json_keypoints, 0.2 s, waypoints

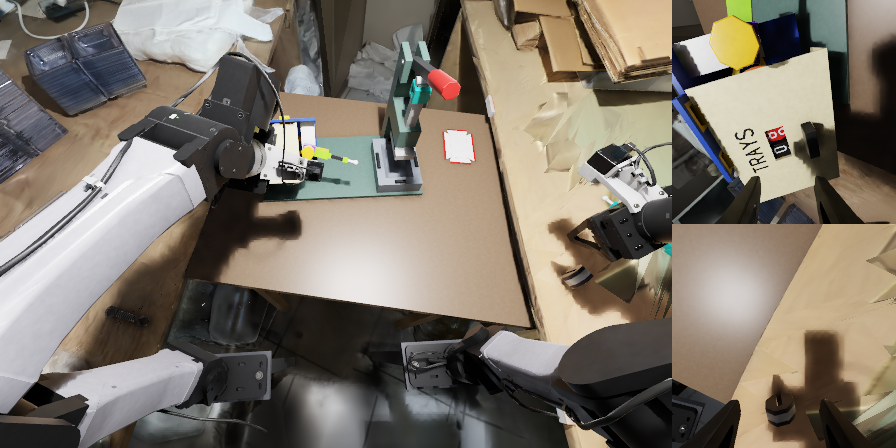R 190 -419 183, 31 1 -95, 37 -92 11, 59. L 355 127 181, 60 6 -80, -79 23 -57, 40. Camera 32 10 599, 41 -4 -91, -6 -100 1
{"right": {"points": [153.4, -420.0, 296.8, 175.4, -382.3, 178.1, 204.9, -455.6, 187.0]}, "left": {"points": [283.1, 120.2, 276.8, 331.1, 134.2, 163.7, 378.2, 120.2, 197.6]}}

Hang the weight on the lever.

{"right": {"points": [139.2, -432.7, 290.0, 144.8, -393.0, 169.9, 180.5, -465.0, 174.8]}, "left": {"points": [279.7, 153.3, 289.8, 320.2, 153.5, 172.9, 370.6, 153.7, 205.9]}}
